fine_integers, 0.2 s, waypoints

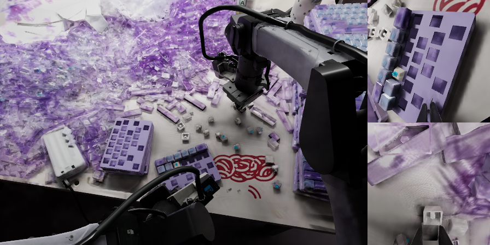R 434 -41 23, 0 0 -100, 71 -70 0, 15. L 181 91 27, 68 -5 -73, -56 -68 -48, 2. Camera 52 14 571, 49 14 -86, 16 -98 -7
43375,-4138,2283,-28952,-12174,18,1516,18082,9137,2669,-24677,11107,-10080,167

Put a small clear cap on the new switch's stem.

43930,-3695,5901,-28956,-12114,-1170,1132,17284,9314,1685,-24890,11504,-9524,178
